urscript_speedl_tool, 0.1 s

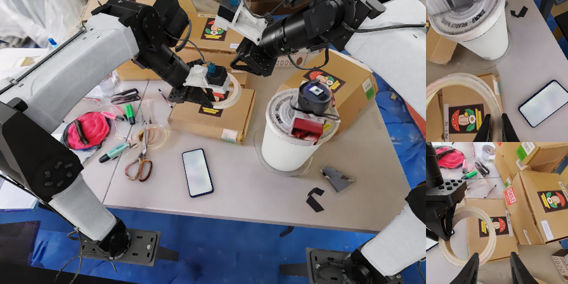R 42 302 404, -59 66 47, 40 -27 88, 38. L -28 385 351, 60 80 -5, -40 25 -88, 15. Camera 621, -4 85 52, 100 5 0

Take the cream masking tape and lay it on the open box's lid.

speedl(in_tool([0.000, 0.000, 0.000, 0.00, 0.00, 0.00]), a=5) # right
rq_move(153) # right
speedl(in_tool([0.000, 0.000, 0.000, 0.00, 0.00, 0.00]), a=5) # left
rq_move(233) # left
